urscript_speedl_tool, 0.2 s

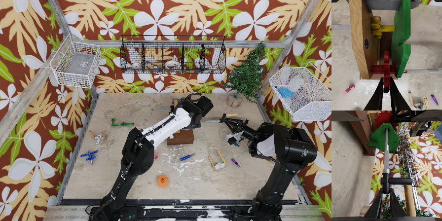R 329 736 546, -77 0 64, 0 -100 0, 15. L 107 713 513, -3 87 49, 100 -1 8, 9. Camera 874, 0 77 64, 100 0 0

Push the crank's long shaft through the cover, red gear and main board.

speedl(in_tool([0.013, 0.002, 0.015, 0.00, 0.00, 0.00]), a=5) # right
rq_move(255) # right
speedl(in_tool([0.002, 0.002, 0.000, -0.01, 0.01, -0.01]), a=5) # left
rq_move(255) # left
